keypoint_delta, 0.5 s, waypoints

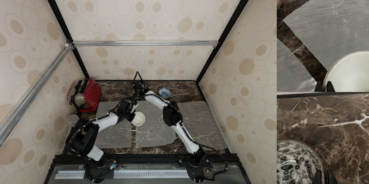R 23 823 666, 1 72 69, 100 3 -5, 7. L -40 819 442, 42 78 46, 77 -4 -64, 8. Camera 881, 0 77 63, 100 0 0

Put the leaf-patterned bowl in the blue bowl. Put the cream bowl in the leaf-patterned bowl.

R508463493512501498499500498 L499461500494501503507500493
